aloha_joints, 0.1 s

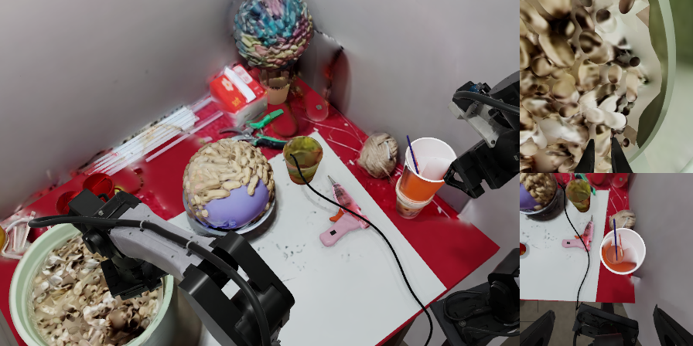R joints 23 55 83 -89 3 5, 162 -171 301, 47 15 -87, 30 -95 0, 91. L joints 29 91 64 -64 0 26, 234 363 94, -1 0 -100, 7 -100 0, 13. Camera -227 327 1138, 49 -19 -85, -36 -93 0
[0.512, 1.592, 1.117, -1.110, 0.007, 0.446, 0.15, 0.396, 0.953, 1.445, -1.558, 0.054, 0.084, 0.99]

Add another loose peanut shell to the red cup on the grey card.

[0.510, 1.449, 1.109, -1.120, 0.011, 0.439, 0.11, 0.396, 0.953, 1.445, -1.558, 0.054, 0.084, 1.00]
